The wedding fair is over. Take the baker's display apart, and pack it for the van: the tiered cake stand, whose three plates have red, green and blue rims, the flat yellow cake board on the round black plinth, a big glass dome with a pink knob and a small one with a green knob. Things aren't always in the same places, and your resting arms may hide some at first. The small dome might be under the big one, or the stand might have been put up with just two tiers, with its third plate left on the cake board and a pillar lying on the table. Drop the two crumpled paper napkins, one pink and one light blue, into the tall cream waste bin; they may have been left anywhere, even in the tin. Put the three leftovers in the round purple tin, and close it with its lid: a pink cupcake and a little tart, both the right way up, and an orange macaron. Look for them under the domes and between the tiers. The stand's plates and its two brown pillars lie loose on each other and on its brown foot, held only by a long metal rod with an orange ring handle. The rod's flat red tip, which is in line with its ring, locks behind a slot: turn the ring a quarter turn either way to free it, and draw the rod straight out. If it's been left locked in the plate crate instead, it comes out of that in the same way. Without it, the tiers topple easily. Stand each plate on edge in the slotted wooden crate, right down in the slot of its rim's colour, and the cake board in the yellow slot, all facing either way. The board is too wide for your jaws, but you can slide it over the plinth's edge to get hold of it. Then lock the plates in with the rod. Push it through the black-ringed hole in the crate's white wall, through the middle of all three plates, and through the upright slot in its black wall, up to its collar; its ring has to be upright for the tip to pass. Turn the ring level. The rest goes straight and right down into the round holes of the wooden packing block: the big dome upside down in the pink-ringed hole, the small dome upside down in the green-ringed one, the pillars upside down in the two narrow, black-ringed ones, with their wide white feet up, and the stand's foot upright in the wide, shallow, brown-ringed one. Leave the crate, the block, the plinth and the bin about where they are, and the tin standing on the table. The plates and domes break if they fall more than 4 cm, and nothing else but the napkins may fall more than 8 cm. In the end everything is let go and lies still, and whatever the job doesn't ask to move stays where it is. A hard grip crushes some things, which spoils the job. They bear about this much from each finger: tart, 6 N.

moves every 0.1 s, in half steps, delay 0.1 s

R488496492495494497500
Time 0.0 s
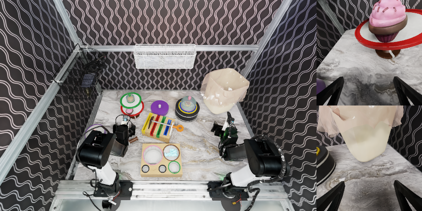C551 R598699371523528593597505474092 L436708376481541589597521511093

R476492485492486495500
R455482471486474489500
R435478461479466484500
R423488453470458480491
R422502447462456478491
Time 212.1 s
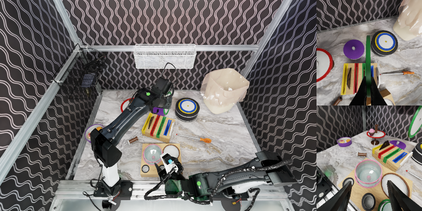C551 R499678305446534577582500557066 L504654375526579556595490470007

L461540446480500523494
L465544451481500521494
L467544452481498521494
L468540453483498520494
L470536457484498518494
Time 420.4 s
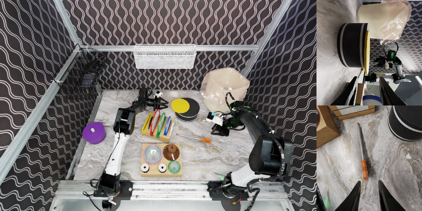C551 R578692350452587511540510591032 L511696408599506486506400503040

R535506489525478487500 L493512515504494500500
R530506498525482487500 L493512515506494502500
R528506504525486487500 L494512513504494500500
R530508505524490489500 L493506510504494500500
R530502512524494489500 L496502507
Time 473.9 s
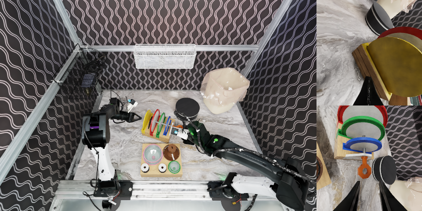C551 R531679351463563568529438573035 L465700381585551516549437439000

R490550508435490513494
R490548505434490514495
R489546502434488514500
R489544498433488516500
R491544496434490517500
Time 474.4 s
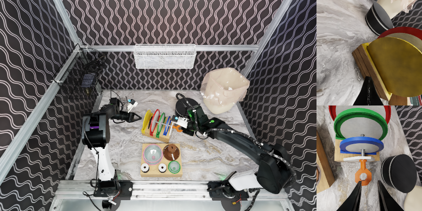C551 R530683360457578545533468589029 L465700381585551516549437440000

R492538483447490511500
R492540478455490511500
R493540474459492509500
R494536480464494508500
R498538482472494506500
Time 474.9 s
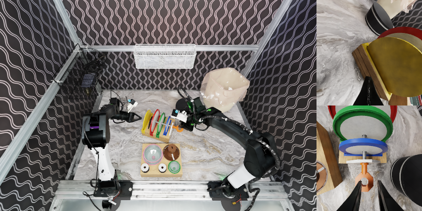C551 R529686362452583527533489594029 L465700381585551516549437440000

R499536480478494505500
R498536482483496504500
R499540483484496502500
R501542484484496502500
R501542484484496502500
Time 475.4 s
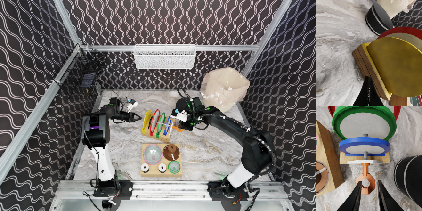C551 R528687362450583524533492594029 L465700381585551516549437440000

R502542482484496502500
R502538482484496502500
R502538482486496503500
R503538481484496502500
R503538481486496500500
R504534483488496500500
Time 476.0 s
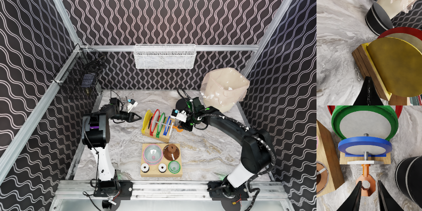C551 R528689361450584521533495594029 L465700381585551516549437440000

R503520488493498500500
R502508494
hold
hold
hold
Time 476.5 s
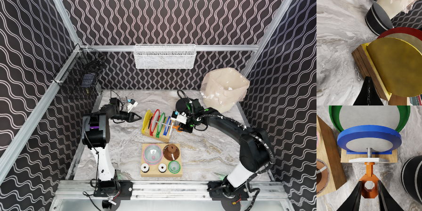C551 R528692360449584519532499595029 L465700381585551516549437440000

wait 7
R501490498
R502480497
R506468494
R512456493
R524442492
R534430491
R553410489505500503500
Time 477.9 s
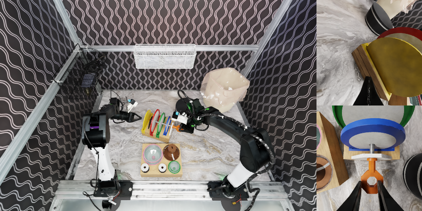C551 R532690358451586515532501595029 L465700381585551516549437440000

R560396484507498504500
R542412487507498504500
R518438488507496504500
R500462488504494505500
R496470495504496505500
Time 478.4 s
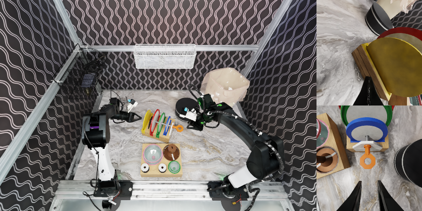C551 R540681356452586517533500594029 L465700381585551516549437440000

R494470498504498505500
R493468500506498506500
R493468503506498506500
R495472504507500504500
R498484503
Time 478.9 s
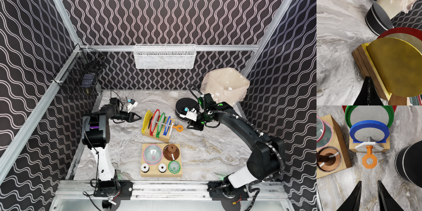C551 R540678356450585518532499595029 L465700381585551516549437440000

R499496502
hold
hold
hold
hold
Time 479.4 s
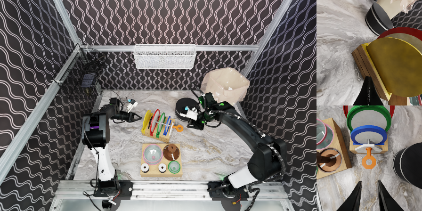C551 R540677356450584519532498595029 L465700381585551516549437440000

hold
hold
hold
hold
hold
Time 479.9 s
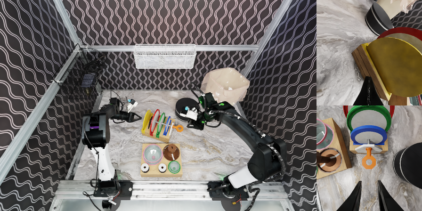C551 R540677356450584519532498595029 L465700381585551516549437440000

hold
hold
hold
hold
hold
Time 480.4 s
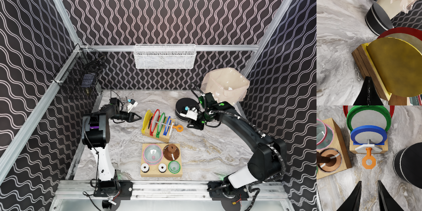C551 R540677356450584519532499595029 L465700381585551516549437440000

done
